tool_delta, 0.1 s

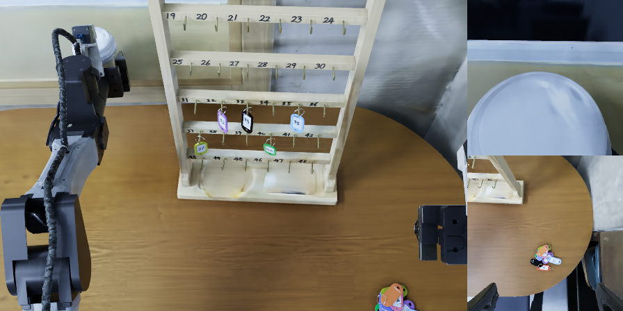R 274 645 275, -1 89 47, 100 1 0, 93. L -274 809 708, -5 27 96, 100 0 6, 79. Camera 947, -1 86 51, 100 2 0

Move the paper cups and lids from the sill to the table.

L491498501500496501499
